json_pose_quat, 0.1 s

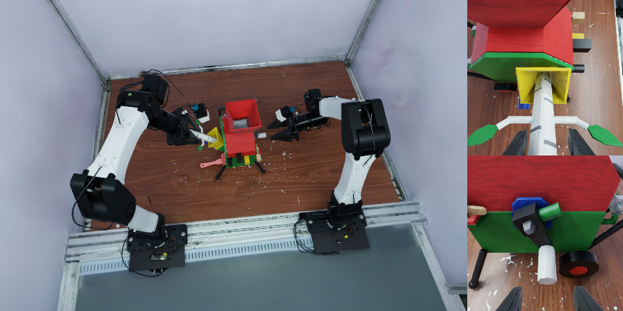R 320 -128 95, -4 94 -34, 100 5 0, 42. L 252 139 225, 3 -62 -79, -100 -6 1, 34. Camera -199 45 936, 46 -2 -89, -9 -100 -2
{"right": {"position": [0.320, -0.128, 0.095], "rotation": [0.418, -0.566, -0.590, -0.396], "gripper": 0.042}, "left": {"position": [0.252, 0.139, 0.225], "rotation": [0.227, 0.689, -0.648, 0.234], "gripper": 0.034}}

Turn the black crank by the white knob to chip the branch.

{"right": {"rotation": [0.418, -0.565, -0.590, -0.397]}, "left": {"position": [0.254, 0.135, 0.231], "rotation": [0.231, 0.681, -0.649, 0.248]}}
